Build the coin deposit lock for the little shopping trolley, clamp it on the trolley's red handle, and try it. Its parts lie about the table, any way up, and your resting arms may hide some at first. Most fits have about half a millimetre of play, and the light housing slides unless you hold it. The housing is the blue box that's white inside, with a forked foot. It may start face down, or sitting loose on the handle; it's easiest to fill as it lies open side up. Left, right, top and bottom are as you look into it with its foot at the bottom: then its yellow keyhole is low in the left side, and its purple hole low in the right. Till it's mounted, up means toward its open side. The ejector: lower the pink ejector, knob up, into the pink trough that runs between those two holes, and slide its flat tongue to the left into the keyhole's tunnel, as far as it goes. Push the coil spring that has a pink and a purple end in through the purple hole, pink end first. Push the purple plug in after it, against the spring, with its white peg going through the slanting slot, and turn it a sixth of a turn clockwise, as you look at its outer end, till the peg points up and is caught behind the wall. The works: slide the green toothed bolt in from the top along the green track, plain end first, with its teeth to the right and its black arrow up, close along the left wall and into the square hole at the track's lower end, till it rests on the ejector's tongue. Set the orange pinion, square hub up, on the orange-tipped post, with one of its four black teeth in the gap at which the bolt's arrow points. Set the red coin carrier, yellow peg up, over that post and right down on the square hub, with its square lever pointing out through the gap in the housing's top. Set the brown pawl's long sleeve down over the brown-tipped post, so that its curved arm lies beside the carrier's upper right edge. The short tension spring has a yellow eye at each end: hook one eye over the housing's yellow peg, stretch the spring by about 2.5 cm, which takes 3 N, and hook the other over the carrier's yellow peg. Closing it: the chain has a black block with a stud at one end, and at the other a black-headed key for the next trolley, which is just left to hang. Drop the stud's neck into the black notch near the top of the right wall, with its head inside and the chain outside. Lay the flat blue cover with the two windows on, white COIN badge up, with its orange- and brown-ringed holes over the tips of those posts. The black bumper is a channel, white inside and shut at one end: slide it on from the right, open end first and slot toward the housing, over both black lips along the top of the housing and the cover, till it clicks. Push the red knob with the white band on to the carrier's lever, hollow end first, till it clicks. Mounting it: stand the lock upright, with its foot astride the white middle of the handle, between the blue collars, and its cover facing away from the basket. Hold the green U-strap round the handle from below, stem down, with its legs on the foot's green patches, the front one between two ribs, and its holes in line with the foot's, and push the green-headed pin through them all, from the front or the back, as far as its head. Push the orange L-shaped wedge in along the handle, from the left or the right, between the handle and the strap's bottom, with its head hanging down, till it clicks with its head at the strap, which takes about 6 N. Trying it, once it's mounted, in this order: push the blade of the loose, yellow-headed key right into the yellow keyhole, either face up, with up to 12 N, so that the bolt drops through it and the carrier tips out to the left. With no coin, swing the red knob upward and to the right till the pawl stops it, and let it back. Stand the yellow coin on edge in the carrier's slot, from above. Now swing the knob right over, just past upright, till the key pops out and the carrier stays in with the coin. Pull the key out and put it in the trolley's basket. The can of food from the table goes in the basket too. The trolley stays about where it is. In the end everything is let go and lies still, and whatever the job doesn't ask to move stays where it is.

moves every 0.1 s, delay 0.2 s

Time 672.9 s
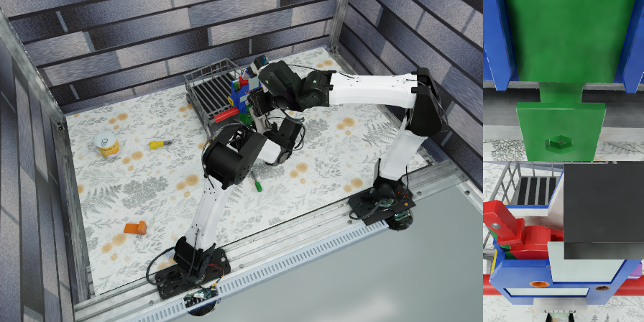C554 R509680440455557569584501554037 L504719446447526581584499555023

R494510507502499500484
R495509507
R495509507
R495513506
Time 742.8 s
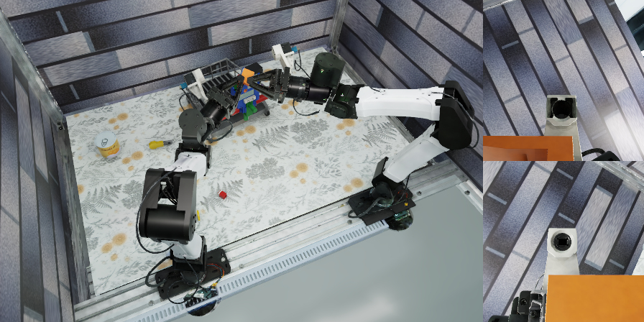C554 R502649420401493513500588548014 L499649422562463569501412452013

L500501500499500500514
L499501500499499500508
hold
hold
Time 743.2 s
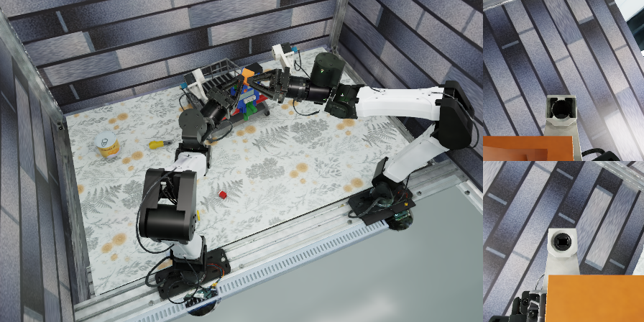C554 R502649420401493513500588547014 L499649422562463569501412453024

hold
L499499499
L499498498
L500499498
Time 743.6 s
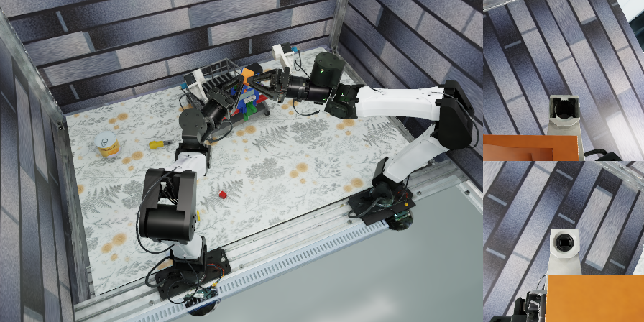C554 R502649421401493513500588547014 L499649423562464570501411454021

L500500499
hold
L501502500
L501502500
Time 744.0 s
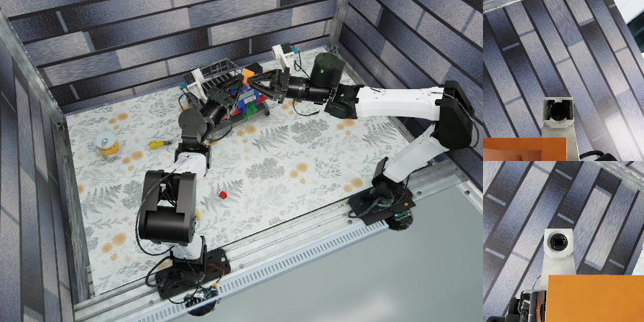C554 R502650421401493513500588547014 L499649422561464570501412453021

L501502500
L501502500
L501502500
L501502500
L501502500
L500502500
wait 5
L490506490
L481512481
L480510478
R500497500 L478507494498501502500
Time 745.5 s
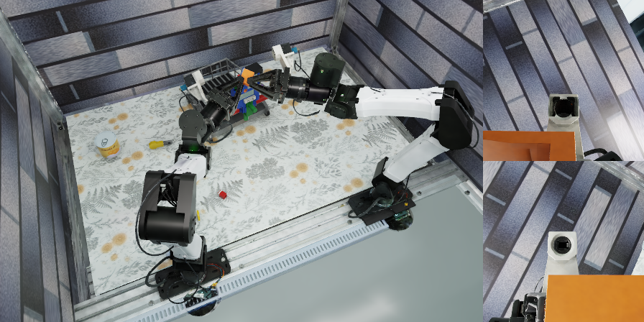C554 R502651421401494513501588547014 L498652420561465571502411455021

R500497500 L478506511495502504500
R500497500 L477508520492502505500
R514502496501502499500 L481512528488503506500
R528507492502503498500 L487515529485504506500
